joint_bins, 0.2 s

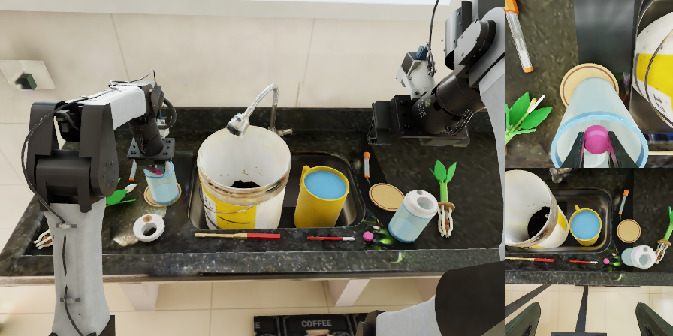R joints -13 78 99 -84 -7 -11, 276 -274 369, 47 2 -88, -1 -100 -2, 92. L joints -3 127 104 -59 0 0, 460 206 109, 14 -1 -99, -5 -100 0, 23. Camera -120 6 702, 70 -6 -71, -4 -100 4

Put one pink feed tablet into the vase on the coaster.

128 128 128 128 128 128 255 128 129 124 133 128 129 50
